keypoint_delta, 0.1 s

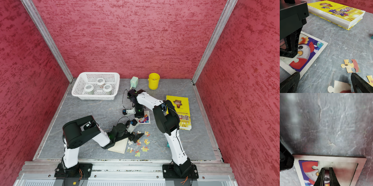R 3 851 463, 2 100 -4, -9 4 100, 8. L 0 847 367, 77 41 48, 55 -5 -84, 93. Camera 866, 1 78 63, 100 -1 0

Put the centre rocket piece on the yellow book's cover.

R500483501499499507501499493 L499505499500506491496508500
